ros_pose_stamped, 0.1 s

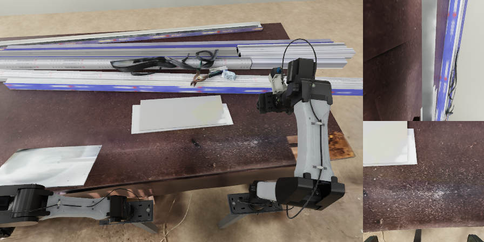R 281 -305 369, 48 0 -88, 0 -100 0, 76. L 119 632 141, 91 -1 -41, 41 1 91, 4. Camera -142 37 970, 53 -3 -84, -7 -100 -1
right_pose: {position: {x: 0.2808, y: -0.3055, z: 0.3690}, orientation: {x: 0.969, y: -0.002, z: 0.248, w: 0.000}}
right_gripper: {position: 0.0760}
left_pose: {position: {x: 0.1190, y: 0.6323, z: 0.1412}, orientation: {x: 0.592, y: 0.595, z: 0.378, w: 0.391}}
left_gripper: {position: 0.0039}

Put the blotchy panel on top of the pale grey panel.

right_pose: {position: {x: 0.2808, y: -0.3054, z: 0.3693}, orientation: {x: 0.969, y: -0.002, z: 0.248, w: 0.000}}
right_gripper: {position: 0.0762}
left_pose: {position: {x: 0.1256, y: 0.6314, z: 0.1573}, orientation: {x: 0.585, y: 0.582, z: 0.398, w: 0.402}}
left_gripper: {position: 0.0000}
